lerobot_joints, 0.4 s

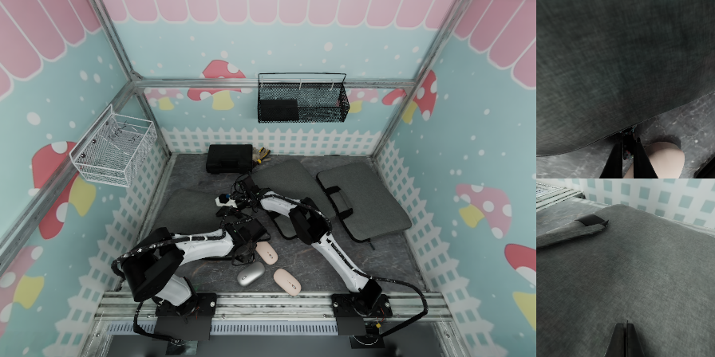R joints 45 157 126 -11 -58 -42, 346 236 36, -31 88 -36, 93 36 7, 0. L joints -52 86 40 -28 -8 -113, 196 99 21, 28 -13 -95, 85 -42 31, 9. Camera -141 42 896, 63 -2 -78, 0 -100 2
{"right_j1.pos": 44.6, "right_j2.pos": 157.3, "right_j3.pos": 125.7, "right_j4.pos": -10.5, "right_j5.pos": -57.9, "right_j6.pos": -42.2, "right_grip.pos": 0, "left_j1.pos": -51.9, "left_j2.pos": 85.9, "left_j3.pos": 40.1, "left_j4.pos": -27.7, "left_j5.pos": -8.1, "left_j6.pos": -113.3, "left_grip.pos": 10}

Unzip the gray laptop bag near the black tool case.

{"right_j1.pos": 44.6, "right_j2.pos": 158.8, "right_j3.pos": 124.5, "right_j4.pos": -11.5, "right_j5.pos": -55.7, "right_j6.pos": -42.7, "right_grip.pos": 0, "left_j1.pos": -53.6, "left_j2.pos": 84.4, "left_j3.pos": 39.2, "left_j4.pos": -31.9, "left_j5.pos": -6.2, "left_j6.pos": -113.1, "left_grip.pos": 5}
